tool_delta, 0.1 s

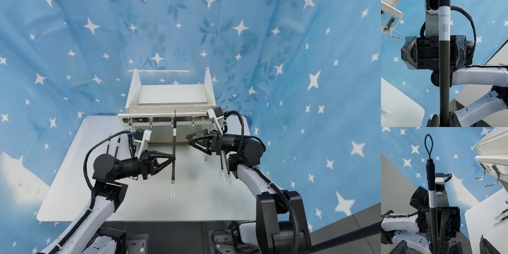R 5 493 368, -99 -12 1, -7 64 76, 67. L -59 525 318, 97 -12 19, 7 -63 -77, 10. Camera 849, 0 76 65, 100 -1 0

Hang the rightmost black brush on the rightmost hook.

R500500500500500500499 L484506508493494497490
